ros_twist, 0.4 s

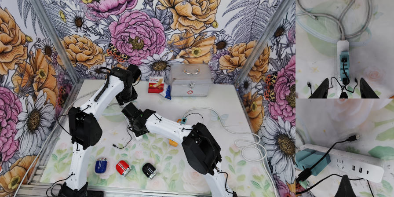R 342 85 69, 38 21 -90, -79 -43 -43, 0. L 442 144 159, 22 12 -97, 51 -86 1, 48. Camera -72 -7 836, 62 4 -78, 6 -100 -1

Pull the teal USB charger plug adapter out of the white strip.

right_twist: {linear: {x: 0.000, y: 0.000, z: 0.000}, angular: {x: 0.00, y: 0.00, z: 0.00}}
right_gripper: {position: 0.000}
left_twist: {linear: {x: 0.000, y: -0.002, z: -0.002}, angular: {x: 0.00, y: 0.00, z: 0.00}}
left_gripper: {position: 0.049}
